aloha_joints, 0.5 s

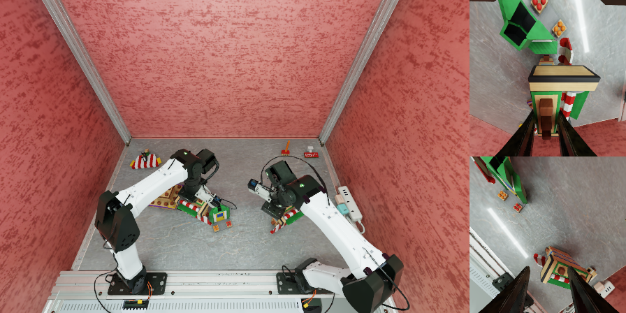R joints 29 70 70 -71 -1 -31, 222 -176 194, 29 18 -94, 84 -51 16, 56. L joints -38 105 96 -82 -6 79, 275 114 148, 5 9 -99, -89 45 0, 31. Camera -122 -36 893, 63 -1 -77, -1 -100 1
[-0.661, 1.833, 1.671, -1.428, -0.102, 1.384, 0.33, 0.507, 1.219, 1.230, -1.232, -0.015, -0.534, 0.60]

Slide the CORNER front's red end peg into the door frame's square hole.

[-0.680, 1.841, 1.631, -1.385, -0.097, 1.353, 0.19, 0.507, 1.219, 1.230, -1.232, -0.015, -0.534, 0.61]
